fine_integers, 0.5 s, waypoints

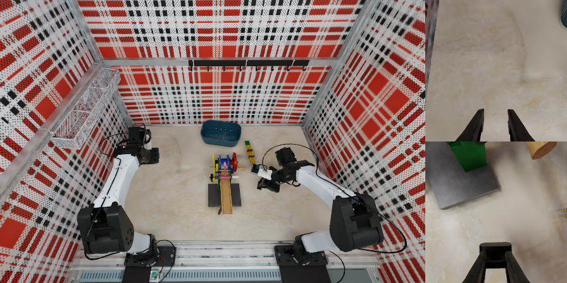R 281 -181 94, 17 47 -87, 95 -32 2, 20. L 365 328 195, 53 4 -85, 7 -100 0, 27. Camera -125 52 895, 64 0 -77, -1 -100 0
28073,-18060,9424,-22556,-16317,-6193,2028,36479,32806,19544,-29938,-1065,-8631,2702

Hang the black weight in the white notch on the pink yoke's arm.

32020,-9515,23803,-27197,-8826,-8348,788,36492,32806,19552,-29937,-1064,-8633,2752
